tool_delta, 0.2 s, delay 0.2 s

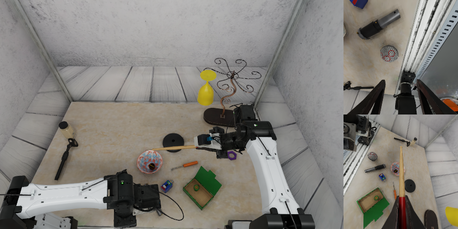R 97 606 381, -79 58 21, -5 -40 91, 12. L -165 744 193, -15 99 6, 16 8 -98, 61. Camera 895, 0 75 66, 100 1 0

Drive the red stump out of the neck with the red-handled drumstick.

R500500500500500500488 L513491497504500451498
